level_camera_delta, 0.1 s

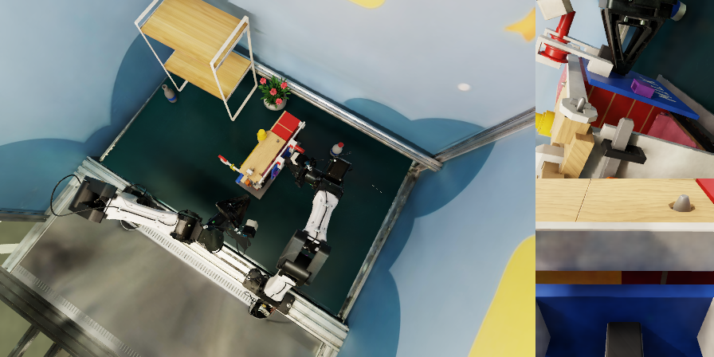R 78 863 246, -78 27 56, 58 0 81, 12. L -69 825 103, 70 21 68, 19 87 -46, 17. Camera 1007, 1 98 21, 100 -1 0

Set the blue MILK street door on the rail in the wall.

R497500502500500500488 L500500500500500500499
